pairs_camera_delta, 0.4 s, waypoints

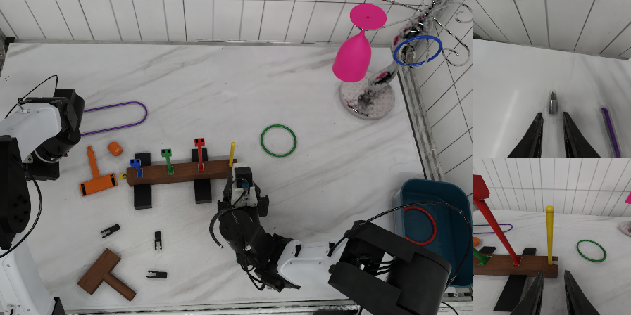R 2 41 815, -14 -77 63, 99 -10 10, 29. L -474 32 845, -73 43 54, -23 -89 40, 27. Camera 849, 6 -42 -90

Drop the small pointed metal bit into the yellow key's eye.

R: position x=+0 y=+0 z=+0 grip=+1 | L: position x=-14 y=+9 z=+16 rotation rx=+1.1 ry=+0.0 rz=+1.0 grip=+1
